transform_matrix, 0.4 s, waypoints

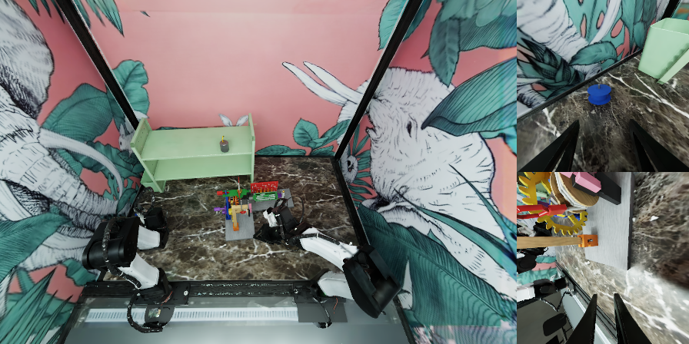R 199 -63 74, 13 71 -70, 3 -70 -71, 20. L 301 458 33, 56 69 -46, 78 -63 0, 65. Camera -106 -46 891, 63 -2 -77, -1 -100 2
right matrix: 0.991 0.030 0.130 0.199 -0.071 -0.704 0.707 -0.063 0.112 -0.710 -0.695 0.074; gripper: 0.020
left matrix: 0.292 0.776 0.559 0.301 0.359 -0.630 0.688 0.458 0.887 0.000 -0.463 0.033; gripper: 0.065

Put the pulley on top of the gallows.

right matrix: 0.991 0.030 0.130 0.199 -0.072 -0.703 0.707 -0.063 0.113 -0.710 -0.695 0.074
left matrix: 0.260 0.795 0.548 0.306 0.353 -0.607 0.712 0.469 0.899 0.008 -0.439 0.042; gripper: 0.066
